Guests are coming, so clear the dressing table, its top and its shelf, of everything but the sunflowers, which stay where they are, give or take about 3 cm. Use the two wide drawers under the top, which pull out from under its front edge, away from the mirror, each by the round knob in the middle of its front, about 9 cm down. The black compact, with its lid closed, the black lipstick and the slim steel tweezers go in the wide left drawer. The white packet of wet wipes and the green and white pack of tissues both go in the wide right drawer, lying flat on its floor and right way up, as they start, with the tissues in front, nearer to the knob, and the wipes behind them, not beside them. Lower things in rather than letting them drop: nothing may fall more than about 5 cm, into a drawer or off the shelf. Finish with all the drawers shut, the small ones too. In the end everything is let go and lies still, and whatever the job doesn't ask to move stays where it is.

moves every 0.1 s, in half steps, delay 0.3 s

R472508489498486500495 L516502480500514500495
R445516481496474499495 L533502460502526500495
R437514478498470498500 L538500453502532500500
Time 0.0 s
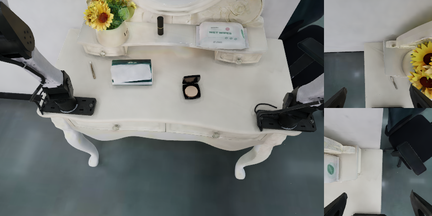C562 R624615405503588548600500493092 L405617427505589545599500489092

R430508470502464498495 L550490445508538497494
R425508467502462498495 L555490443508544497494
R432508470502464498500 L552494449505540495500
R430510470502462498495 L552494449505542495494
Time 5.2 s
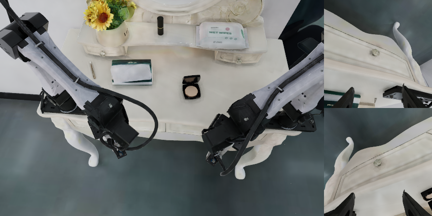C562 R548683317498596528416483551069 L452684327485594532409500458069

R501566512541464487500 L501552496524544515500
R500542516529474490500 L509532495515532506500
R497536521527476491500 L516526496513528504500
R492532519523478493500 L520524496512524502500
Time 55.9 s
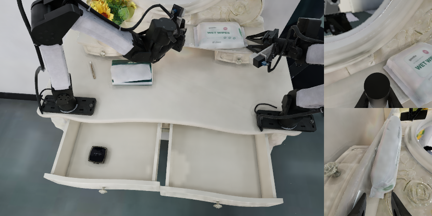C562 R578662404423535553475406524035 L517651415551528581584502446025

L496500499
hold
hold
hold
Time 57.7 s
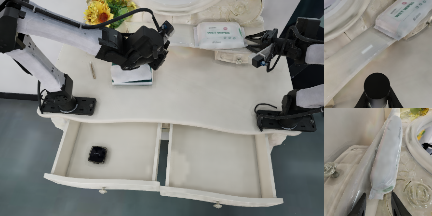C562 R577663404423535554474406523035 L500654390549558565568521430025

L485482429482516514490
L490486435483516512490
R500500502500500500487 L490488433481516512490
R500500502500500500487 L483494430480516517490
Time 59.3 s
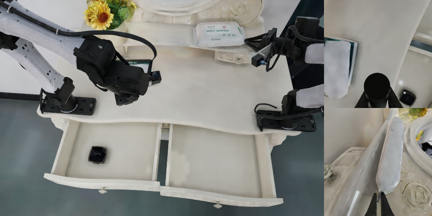C562 R576662404422534553475406523004 L476663348523593529523524406025

R502480498 L471528429481514529490
R500476498 L467530430480514531490
R500472496 L463532426480514533490
R500470496 L465530430482514532490
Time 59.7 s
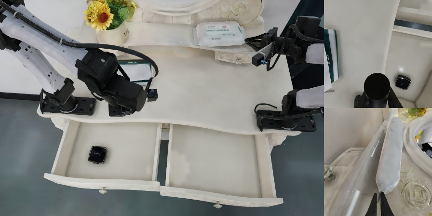C562 R576661404422535553475406524004 L469668338511597521511520403025

R498466496 L466540434484512530490
R496462497 L466550436483512528490
R495458495 L462560438483512528490
R493452495 L463576458489508526490
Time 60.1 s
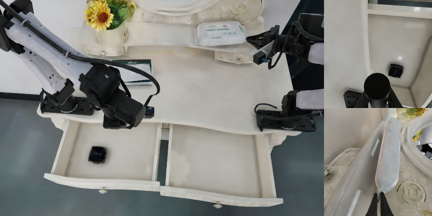C562 R576658403423536553475407526003 L463674328499599513500513401025

R493450495 L463590476495504523490
R491448495504498503498 L466592488496502519490
R494458497504496503498 L469592496500502516490
R494466499506496503498 L470592500500500514490
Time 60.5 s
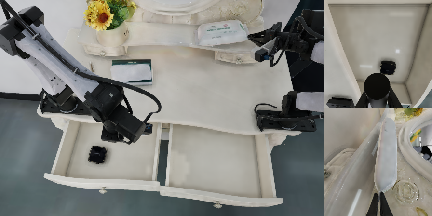C562 R576653402424537554474407527003 L460684320492599507493507400025

R494472501506496503498 L470594502502500514490
R494474499506496503498 L470594504502498514490
R494474499506496503498 L472594503502498514490
R494474501506494503499 L472578505504498514490
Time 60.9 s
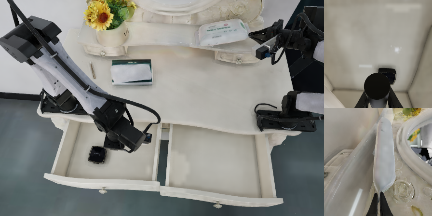C562 R576651401424538554474408529002 L459698319491599506491505401025

R494476501506494503499 L472580505504498514490
R494480499506494503499 L478586505501498512490
R494484499504496503499 L477570507502498514490
R494486497504496503499 L471556512504500516490
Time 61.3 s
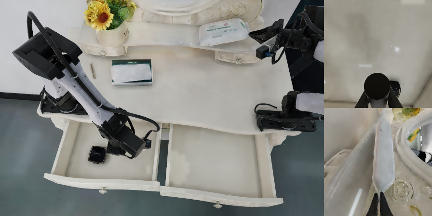C562 R576650401425537554474408528002 L458712318490599506491505400025

R496488499504496501499 L479548507501500512490
R496490499 L480538504501498510490
R498494500 L479526507501498512490
L481516506501498510490
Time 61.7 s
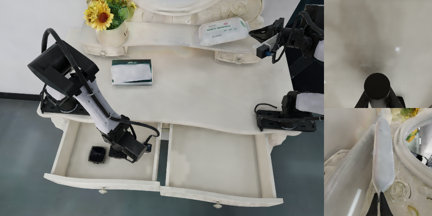C562 R576649401424536554475407527002 L457721318489599506491505401025

L482514504501500510490
L482514504501500510490
L480514504501500510490
L486510502499500508515
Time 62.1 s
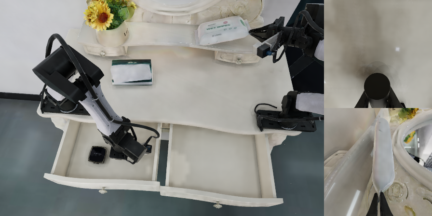C562 R575648401423535553475407526002 L457724319489599506491505401025

L492504501499500506515
L496502500500500504513
hold
hold
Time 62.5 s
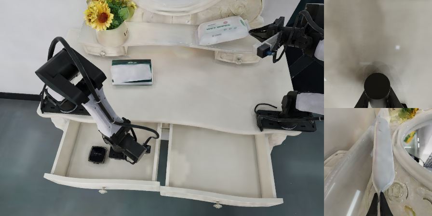C562 R575648401423535553475407526002 L455725319486599507491505401032

L504500498
L503476496
L503452496
L511428489495500495500
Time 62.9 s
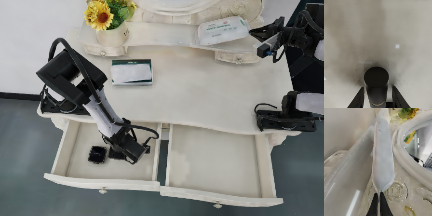C562 R575648401423535553475407526002 L454726319484599507492505401039

L525412475490500487500
L523404475490500487500
L519404475493500489500
L515406476493500489500
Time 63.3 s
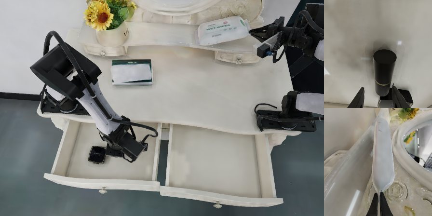C562 R575648401423535553475407526002 L451719321480597510491508401039

L515406476493498489500
L513404478493498489500
L513406478493498489500
L501410478492496485500
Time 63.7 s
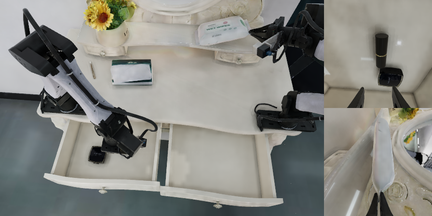C562 R575648401423535553475407526002 L451705320480598509491508401039

L487412479490494481500
L480418482490492481500
L490440485492492483500
L487458490494490485500
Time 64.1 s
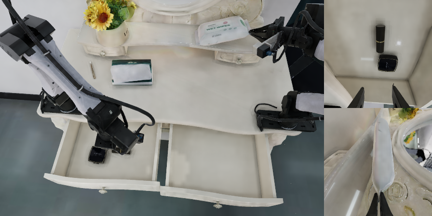C562 R575648401423535553475407526002 L450691319482598509491507401039

L481466492494490485500
L475466495494490483500
L474474501496490486500
L475486507499490490500
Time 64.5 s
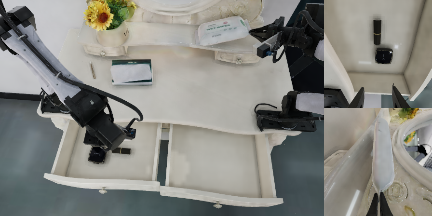C562 R575648401423535553475407526002 L446683317488599505493504400039

L479490509501490492500
L481490510501492492500
L485490510501492490500
L485490512501492490500
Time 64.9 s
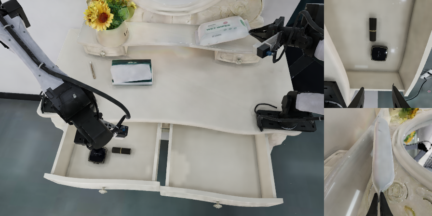C562 R575648401423535553475407526002 L442678315493600501496501400039

L485492512503494490500
L492494513503494492500
L498498512503494494500
L500500512503496494500
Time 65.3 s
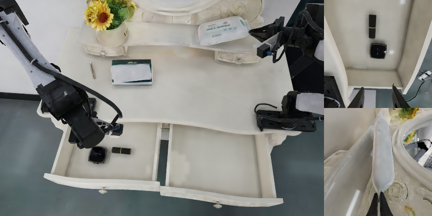C562 R575648401423535553475407526002 L439677315495600500498500400039

L500500512503498494500
L500500512503498494500
L500500512503498494500
L501500508
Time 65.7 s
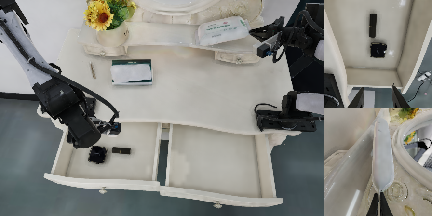C562 R575648401423535553475407526002 L439676315496600500500500400039

L501500506
hold
hold
hold
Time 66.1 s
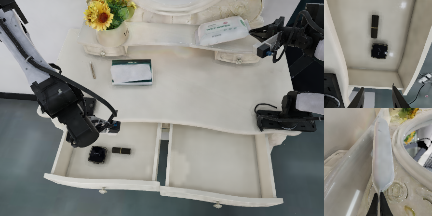C562 R575648401423535553475407526002 L438676316498600501501501400039

hold
R493476491
R488452483496502500499
R472436467
R461430461500502502499
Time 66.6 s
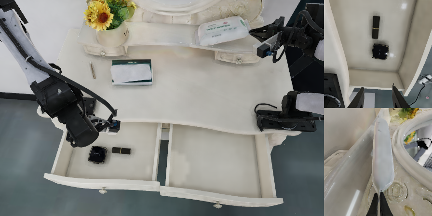C562 R575648401423536553475407526002 L439676317499600501501501400039

R468452468
R468472466494508503499
R461484463492512501499
R463486462492512501499
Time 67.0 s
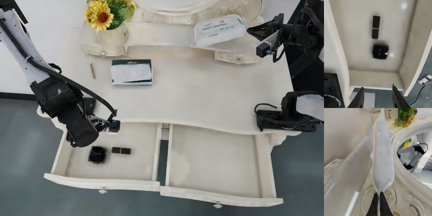C562 R569640394421536550473407524002 L439676317499600501501501400039

R463498464490514501499
R464510468490518497499
R468516474490520497499
R471524475490524497499
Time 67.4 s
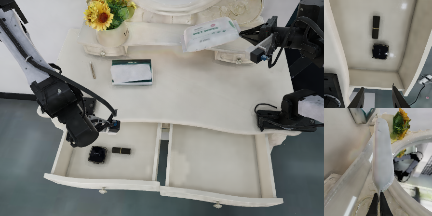C562 R560635385419535547473407523002 L439676317499600501501501400039

R469532480491528495499
R472536485493528495499
R472532489496530497499
R470534490498532496499
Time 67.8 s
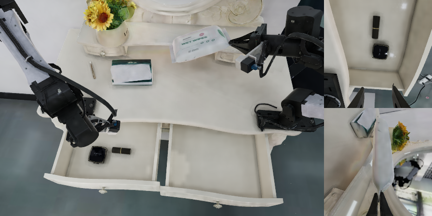C562 R550636375417537542471408524002 L439676317499600501501501400039

R473534491497532494499
R478536487497532494499
R480532482500532496499
R482524484502530500499
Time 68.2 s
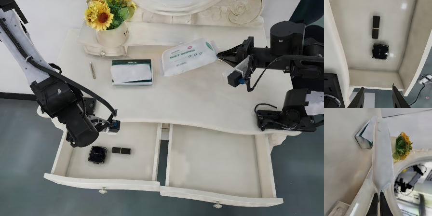C562 R540639365418540540469409526002 L439676317499600501501501400039

R489524479502530500499
R495524472502532500499
R497520472502530500499
R502514471500530502499
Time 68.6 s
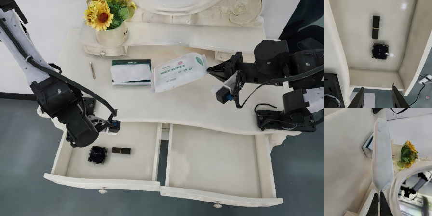C562 R533644355419544540465410527002 L439676317499600501501501400039

R510506468502532504499
R510496468503532508499
R512486466501532512499
R514482466502534516499
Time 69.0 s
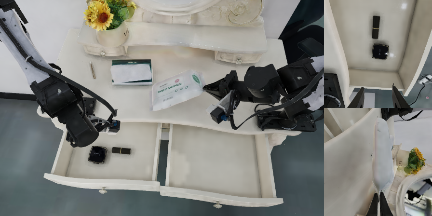C562 R530651342422549539459413529002 L439676317499600501501501400039

R516482468504534516499
R520484467504534518499
R522484469505534522499
R520482467503532526499
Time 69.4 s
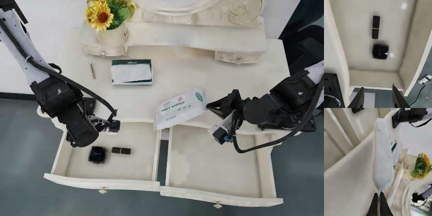C562 R533656329426555538454417531002 L439676317499600501501501400039

R522480467504532530499
R526480467504530530499
R524478465504528534499
R521478461502526536499
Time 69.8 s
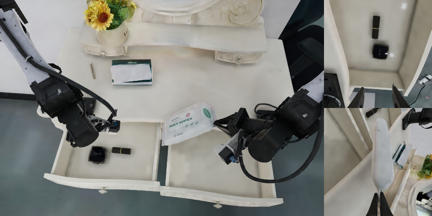C562 R539661317431560541450420533002 L439676317499600501501501400039

R519480455503524538499
R516482454503520538499
R514496452501516538499
R514508454500512536499
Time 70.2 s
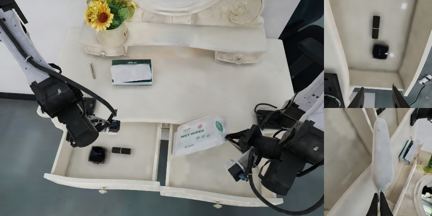C562 R547665308437562546450422537002 L439676317499600501501501400039

R511512460504510532499
R503528477508506529499
R493542491510504529499
R486544502513500527499
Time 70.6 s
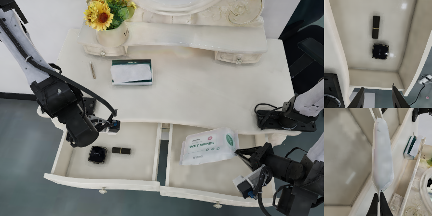C562 R554669297438560550458420543002 L439676317499600501501501400039

R483548512517498524499
R482552520521494522499
R483550526525492521499
R486552534527492519499
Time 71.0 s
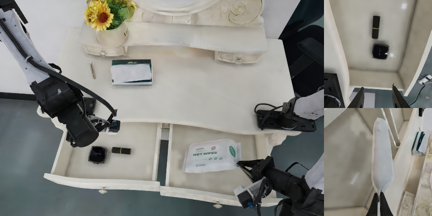C562 R556680292439560552464421549002 L439676317499600501501501400039

R484554532527492521499
R484550534527492521499
R484520536527490519499
R488502534522492513499
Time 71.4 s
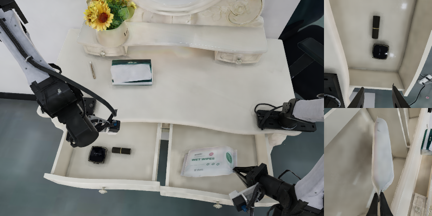C562 R556693291440560553466421551002 L439676317499600501501501400039

R492492533521492509499
R492492533521492509499
R492492533521492509499
R492492533521492509499
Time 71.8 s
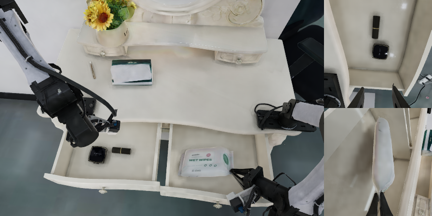C562 R555699291437556554469418549002 L439676317499600501501501400039

R488494548519494510499
R481494555516494512499
R479494557511494511499
R475490562511496509499
R481486561511496507499
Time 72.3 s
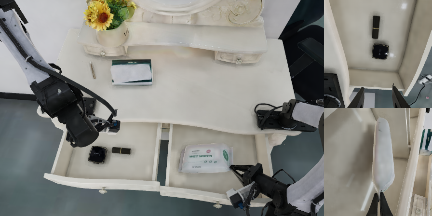C562 R556700296435552556470416544002 L439676317499600501501501400039

R484482550507496505499
R487478538504494503499
R487478522504494503499
R486478520506496503499
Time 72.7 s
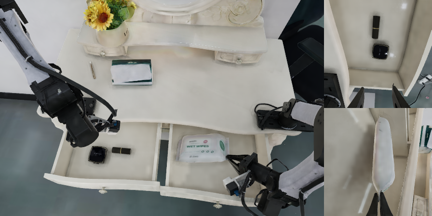C562 R554703306434549557472413542002 L439676317499600501501501400039

R486480518504496503499
R486482520505498505499
R488482520504498503499
R489482522505498505499
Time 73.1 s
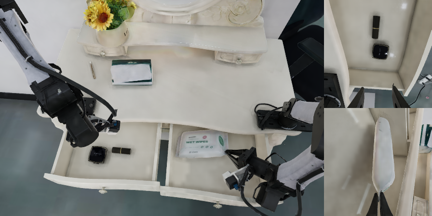C562 R554703310433549556471413541002 L439676317499600501501501400039

R491482521
R490482517
R489482509
R489480505
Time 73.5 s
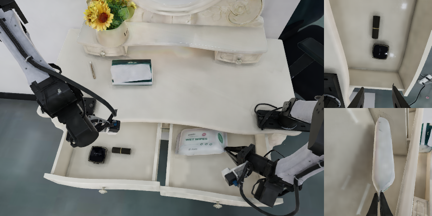C562 R554703313433548556471413540002 L439676317499600501501501400039

R488480503
R488480503
R488482503
R490484501
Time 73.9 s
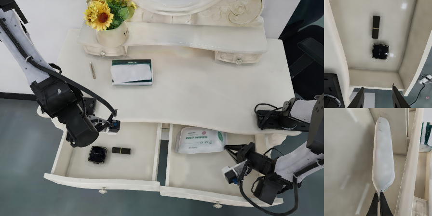C562 R554703314433548557471413540002 L439676317499600501501501400039

R492486499501498506499
R492488499501496506499
R492488499501498506499
R494490499503498506499
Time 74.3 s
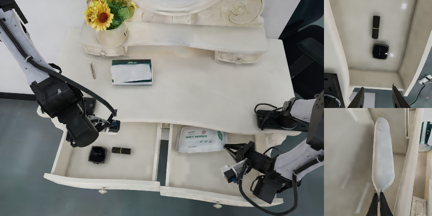C562 R554702315434549557471413540002 L439676317499600501501501400039

R494492499
R496494499
R498496498
hold
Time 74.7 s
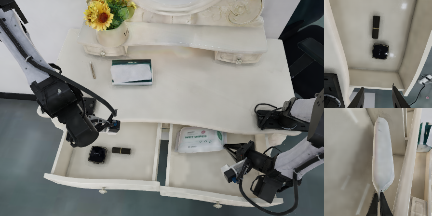C562 R553701314433548556471413540002 L439676317499600501501501400039

hold
hold
hold
hold
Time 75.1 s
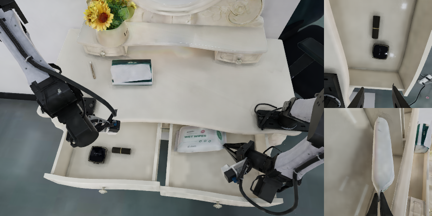C562 R553701315432547556472412539002 L439676317499600501501501400039

hold
hold
hold
hold
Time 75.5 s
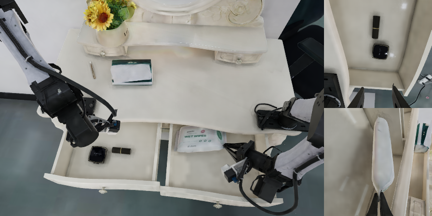C562 R553700315432546556473412539002 L439676317499600501501501400039

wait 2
R506520499499496490499
R510538499498494484499
R515544504499492476499
R521540520506492467499
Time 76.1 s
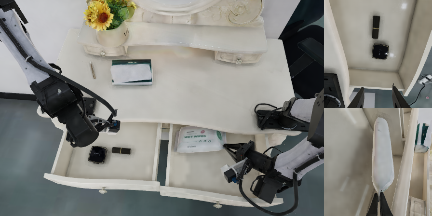C562 R553701314432547556473412540002 L439676317499600501501501400039

R521546526507492461514
R521552526502492455505
R521554524498492454515
R519552522496492454512
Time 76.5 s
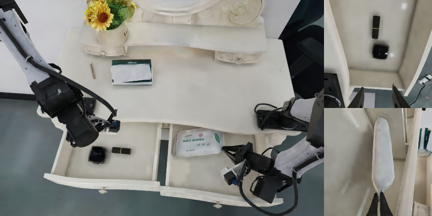C562 R552703313430549552470414541004 L439676317499600501501501400039

R518558514491494457526
R519564510489494461518
R523568507492494467525
R528574511498494470517
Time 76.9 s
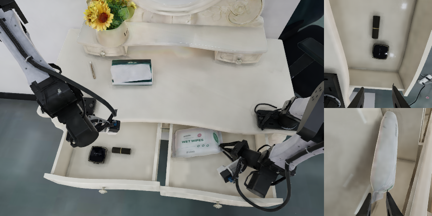C562 R551708315436558550459419541025 L439676317499600501501501400039

R530562514501496474508
R530544512499498476500
R535518494493496475500
R546504478488496469500
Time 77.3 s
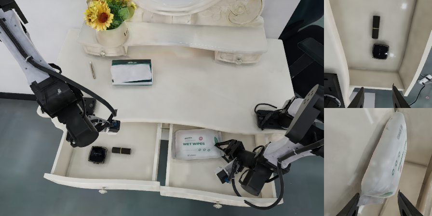C562 R551714315439563547453423543054 L439676317499600501501501400039

R548480462480496468500
R541462442470496473500
R527430442471498477500
R520410449473498479500
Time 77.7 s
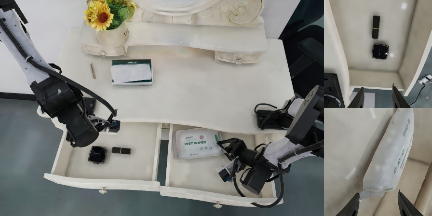C562 R554713317443566549447425539054 L439676317499600501501501400039

R512396454471498481500
R507394457471498481500
R490414485466508482537
R473434507460518485537
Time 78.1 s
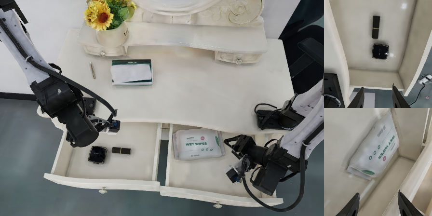C562 R556696313446571546443429542055 L439676317499600501501501400039

R468460530460524485517
R468478532460522485500
R480496517466512484500
R475496511464510486500
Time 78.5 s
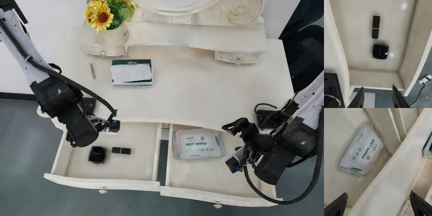C562 R551677314447575541450434557091 L439676317499600501501501400039

R467492510461512491500
R466490504461510493500
R460488503459508495500
R455488508455510498500
